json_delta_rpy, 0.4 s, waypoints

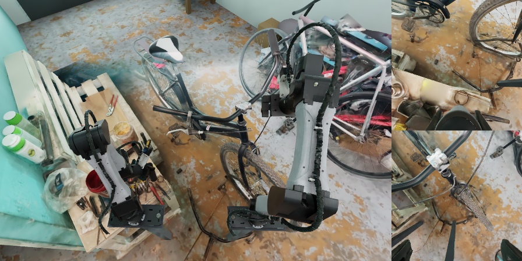R 283 -271 564, 47 0 -89, 0 -100 0, 93. L 245 234 148, 47 -42 -78, -55 -83 12, 35. Camera -139 -25 1111, 53 3 -85, 2 -100 -3

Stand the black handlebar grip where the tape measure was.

{"right": {"position": {"x": 0.0, "y": 0.0, "z": 0.1}}, "left": {"position": {"x": 39.9, "y": 11.2, "z": -14.9}, "rotation": {"roll": 1.4, "pitch": -15.0, "yaw": -0.4}, "grip": 0.00}}
